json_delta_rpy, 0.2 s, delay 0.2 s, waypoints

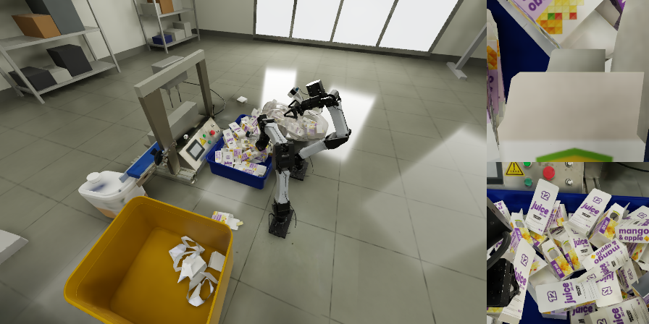R 143 -224 440, 85 -2 -53, 2 -100 7, 95. L 253 -118 203, 19 -27 -94, -4 -96 26, 44. Camera -44 810 1017, 30 -65 -70, -91 -42 0

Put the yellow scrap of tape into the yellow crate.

{"right": {"position": {"x": 0.6, "y": 0.1, "z": 0.6}, "rotation": {"roll": 0.1, "pitch": 0.2, "yaw": -0.2}}, "left": {"position": {"x": -0.6, "y": -0.1, "z": -0.3}, "rotation": {"roll": 0.0, "pitch": 0.3, "yaw": -0.4}, "grip": 0.66}}
